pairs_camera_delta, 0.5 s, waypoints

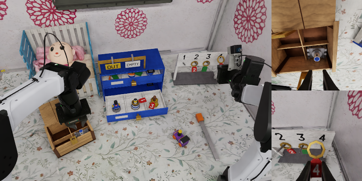R 356 -97 866, -9 -47 88, 100 -7 6, 21. L -202 121 747, 0 67 74, 91 -31 28, 21. Camera 745, 0 -66 -76

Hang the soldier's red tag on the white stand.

R: position x=+10 y=-6 z=+1 rotation rx=+3.8 ry=+1.2 rz=+1.8 grip=-13 | L: position x=+0 y=+0 z=+0 grip=+1
